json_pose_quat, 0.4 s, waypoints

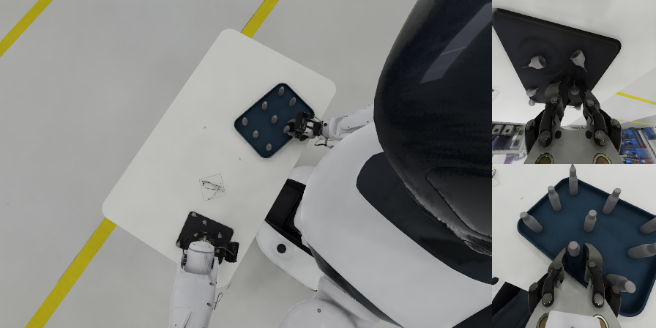R 235 -231 30, 79 31 -52, 36 -93 0, 28. L 259 350 18, 8 4 -100, -40 91 0, 16. Camera 212 137 972, 10 -15 -98, -84 -54 0
{"right": {"position": [0.235, -0.231, 0.030], "rotation": [0.089, -0.858, -0.160, -0.479], "gripper": 0.028}, "left": {"position": [0.259, 0.350, 0.018], "rotation": [0.042, -0.206, 0.978, 0.009], "gripper": 0.016}}

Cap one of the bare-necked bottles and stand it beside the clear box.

{"right": {"position": [0.235, -0.230, 0.030], "rotation": [0.089, -0.858, -0.160, -0.480], "gripper": 0.000}, "left": {"position": [0.260, 0.351, 0.018], "rotation": [0.046, -0.206, 0.977, 0.010], "gripper": 0.000}}
